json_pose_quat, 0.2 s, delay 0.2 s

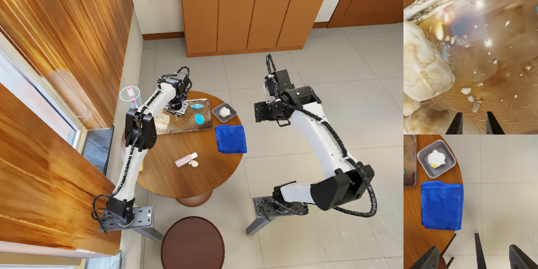R 284 -262 249, 47 0 -88, 0 -100 0, 69. L 474 100 48, 16 8 -98, -38 -92 -14, 23. Camera -193 2 900, 53 -2 -85, -7 -100 -3
{"right": {"position": [0.284, -0.262, 0.249], "rotation": [0.002, -0.970, 0.001, -0.243], "gripper": 0.069}, "left": {"position": [0.474, 0.100, 0.048], "rotation": [0.057, -0.976, 0.197, -0.069], "gripper": 0.023}}

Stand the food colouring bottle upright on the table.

{"left": {"position": [0.397, 0.090, 0.079], "rotation": [0.057, -0.946, 0.320, -0.012], "gripper": 0.024}}
